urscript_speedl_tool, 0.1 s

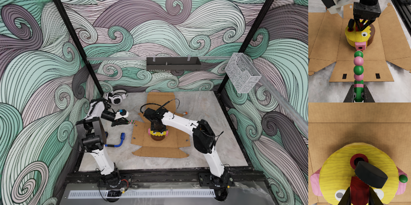R 22 811 428, 0 98 20, 100 1 -4, 22. L -190 729 443, 79 61 -2, -5 3 -100, 12. Camera 890, -1 76 65, 100 1 0

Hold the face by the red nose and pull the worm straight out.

speedl(in_tool([0.000, 0.000, 0.000, 0.00, 0.00, 0.00]), a=5) # right
rq_move(255) # right
speedl(in_tool([0.000, 0.000, 0.000, 0.00, 0.00, 0.00]), a=5) # left
rq_move(255) # left
